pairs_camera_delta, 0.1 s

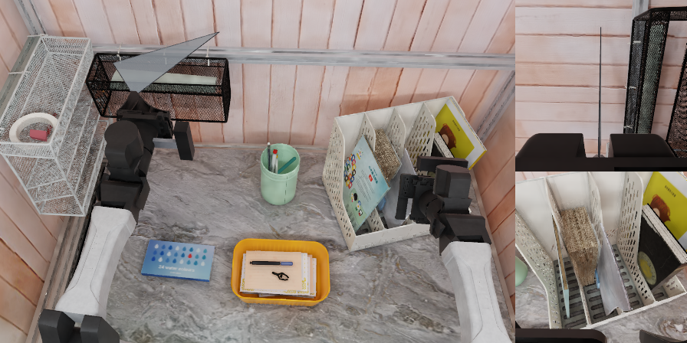R 361 84 1032, 6 -25 97, 100 6 -4, 74. L -260 -157 945, 9 -83 56, 1 56 83, 1. Camera 1134, 0 -57 -82

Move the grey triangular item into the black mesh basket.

R: position x=+0 y=+0 z=+0 rotation rx=-0.1 ry=+0.0 rz=+0.0 | L: position x=+49 y=-28 z=+50 rotation rx=+0.5 ry=+7.7 rz=+13.5 grip=-1
